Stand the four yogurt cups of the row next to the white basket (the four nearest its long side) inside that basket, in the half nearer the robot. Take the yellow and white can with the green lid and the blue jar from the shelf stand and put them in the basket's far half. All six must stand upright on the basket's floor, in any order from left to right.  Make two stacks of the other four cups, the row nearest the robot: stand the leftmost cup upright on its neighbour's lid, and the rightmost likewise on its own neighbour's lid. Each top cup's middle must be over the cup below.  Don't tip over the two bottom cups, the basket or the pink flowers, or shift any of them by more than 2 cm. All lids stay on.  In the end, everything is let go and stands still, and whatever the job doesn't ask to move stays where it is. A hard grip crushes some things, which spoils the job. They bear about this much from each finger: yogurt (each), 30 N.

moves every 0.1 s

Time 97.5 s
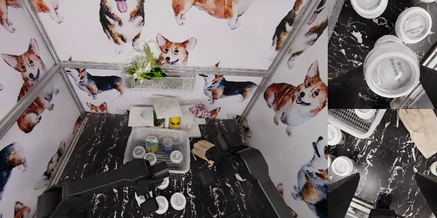C547 R556667313490597524591500542081 L482690298500600500548500412069

L500505500
L499503500
hold
hold
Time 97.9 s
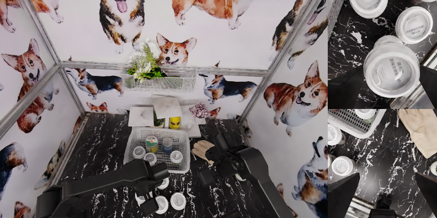C547 R556667313490597524591500542081 L482691297500600500548500412069

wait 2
L500501500500500500514
L501500500500500500513
L500501500500500500508
hold
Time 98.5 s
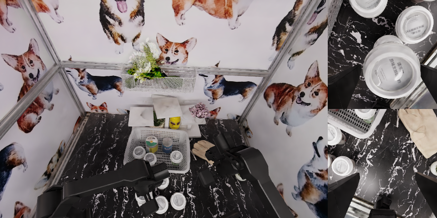C547 R556667313490597524591500542081 L482691297500600500548500412082

hold
hold
hold
L499493500
L499487500
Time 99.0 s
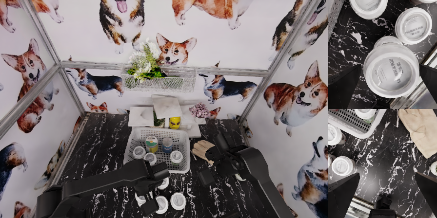C547 R556667313490597524591500542081 L482690298501600500548500412082

L499484500
L500485500
L501485500
L499486500
